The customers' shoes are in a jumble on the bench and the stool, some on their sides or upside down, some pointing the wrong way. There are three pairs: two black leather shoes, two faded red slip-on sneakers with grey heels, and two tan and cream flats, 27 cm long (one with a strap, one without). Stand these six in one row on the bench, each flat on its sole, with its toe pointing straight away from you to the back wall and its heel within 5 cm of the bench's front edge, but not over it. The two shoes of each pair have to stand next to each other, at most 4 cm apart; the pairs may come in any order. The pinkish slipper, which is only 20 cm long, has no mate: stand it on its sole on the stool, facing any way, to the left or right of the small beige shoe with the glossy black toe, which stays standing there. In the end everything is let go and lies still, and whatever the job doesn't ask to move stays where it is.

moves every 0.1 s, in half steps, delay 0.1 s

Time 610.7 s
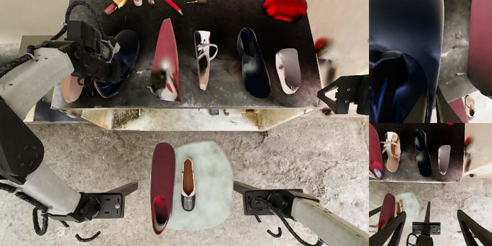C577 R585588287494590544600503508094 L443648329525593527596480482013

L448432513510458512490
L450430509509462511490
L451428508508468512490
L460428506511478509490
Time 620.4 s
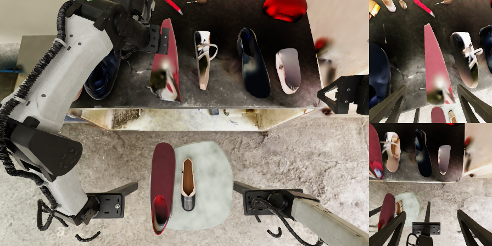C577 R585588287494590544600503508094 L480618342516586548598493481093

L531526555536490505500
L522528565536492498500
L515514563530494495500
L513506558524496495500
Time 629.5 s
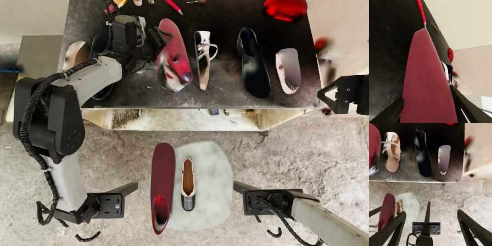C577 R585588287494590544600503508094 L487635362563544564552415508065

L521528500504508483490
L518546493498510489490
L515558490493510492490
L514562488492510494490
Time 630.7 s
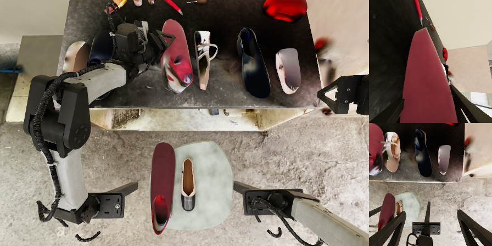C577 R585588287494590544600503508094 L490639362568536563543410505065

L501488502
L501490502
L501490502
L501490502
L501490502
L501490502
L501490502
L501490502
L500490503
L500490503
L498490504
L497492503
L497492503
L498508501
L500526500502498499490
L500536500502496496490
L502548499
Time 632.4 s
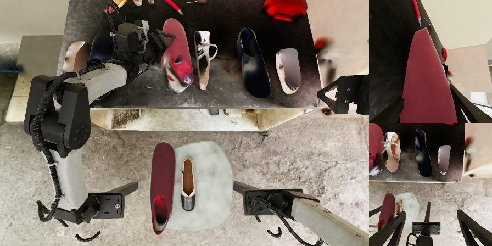C577 R585588287494590544600503508094 L490638362569535564543410503065

L499554496
L496564493496496501490
L495572491491496502490
L492576491490496504490
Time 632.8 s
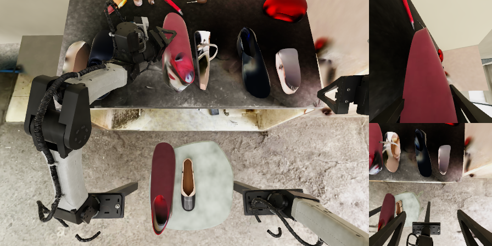C577 R585588287494590544600503508094 L491635363570530565540408499065

L492576491490496504490
L492578491488496505531
L494570490488498505531
L495550491491498505521
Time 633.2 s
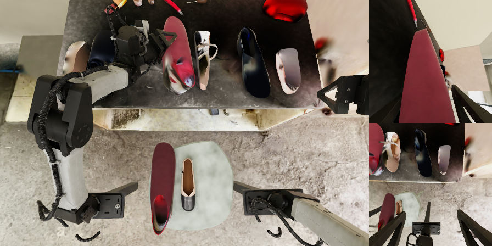C577 R585588287494590544600503508094 L491639362569530565540408500083

L496530495494498502500
L499520496
L499516496
R501494507505500496500 L486520496
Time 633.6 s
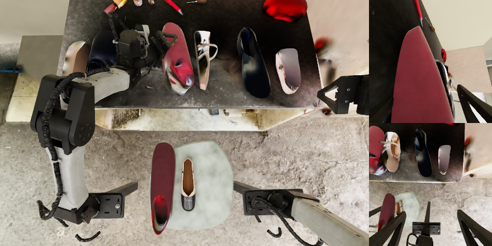C577 R585588287494590544600503508094 L490642362568532566540408502094

R505486515511498491500 L473522497
R513496536515500487500 L456524498
R518504558519502486500 L443522499
R526526573502502490500 L430512502
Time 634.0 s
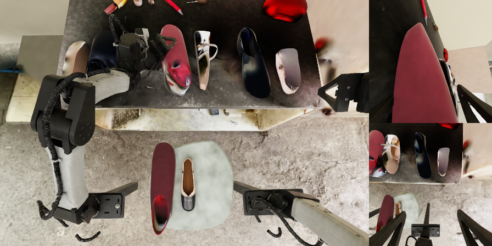C577 R586588289495588547600501509094 L489645361568533565540409504094

R531540584485502497500 L419510501
R538560599464502505500 L412504499
R541568602453502509500 L408498498497500508500
R540580589457504508500 L409464489495500510500
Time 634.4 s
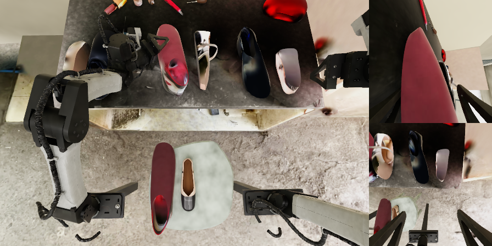C577 R590596304495592538600502508094 L481644362570529565537407501093

R537590574463506506500 L411430482496500511500
R534602566482508500500 L410394454499496517500
R537608576500510494500 L417354429507498520500
R539610582519512489500 L426338403509496526500
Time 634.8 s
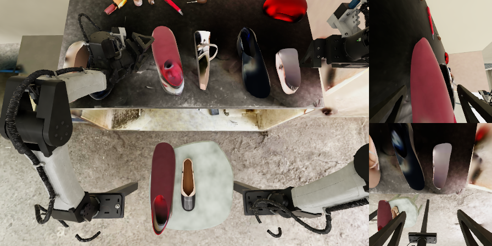C577 R595611319493597523600506505094 L467640359566535567542410506094

R543616592532514485500 L427346394511494531500
R539606585535514486500 L420378386503490537500
R535582581536512487500 L412406380496486541500
R530550569531510489500 L408424376490484543500
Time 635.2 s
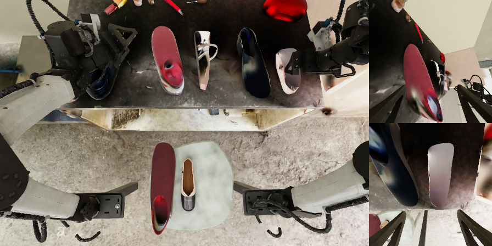C577 R598632327497596529600503502094 L458615344559536572553415498094

R526534554522508492500 L407432369487484543500
R521522537513508494500 L409436364481486545500
R517522520506506495500 L410442359477488547500
R514522507500506497500 L411448355470494547500
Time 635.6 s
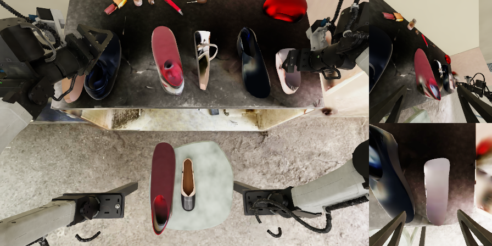C577 R600636334500592540600499501094 L446599328546545577568427502094

R513520502499506498500 L411440355467498547500
R511520501499506498500 L414434352462504548500
R511520501497506497500 L421438341460510548500
R510518499496506498500 L427454336455514552500
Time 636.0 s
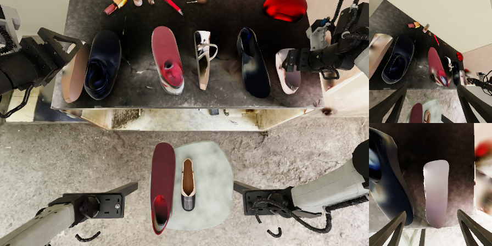C577 R600636335501591541600499500094 L432588313531560573582444511094

R508514501 L430468328452518555500
R506506500 L442488338453522559500
R503498500 L448504352456526562500
R501494502 L462522377459526557500
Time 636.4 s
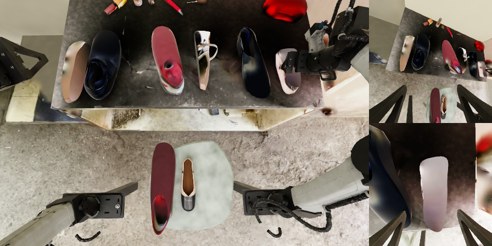C577 R602639334502592539600498498094 L421580297516576563595470512094

R498494501 L465522395464524553500
R498494501 L472512416473520542500
R498494501 L481500429481516533500
R498496501 L489492441486510520500
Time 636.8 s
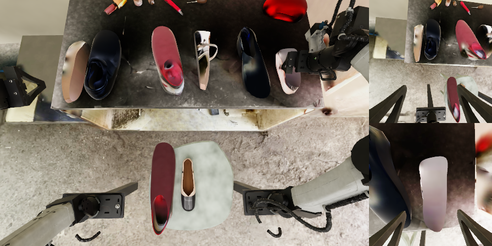C577 R602639334502592539600498498094 L415585289503586551600494504094

R498496501 L497488447489508512500
R500496500 L503486452492504507500
R498494501 L505484454493504504500
R498496501 L506486455494502502500
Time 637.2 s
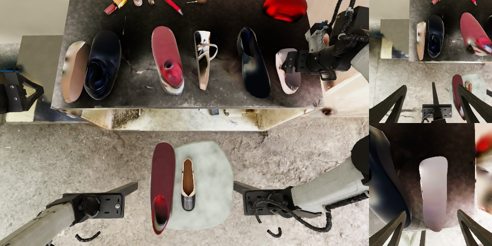C577 R602639334502592539600498498094 L414586287499588548600500502094

R500496500 L506484455494502502500
R500496500 L507488459
R498496501 L507490465
R498496501 L505500475494500500500
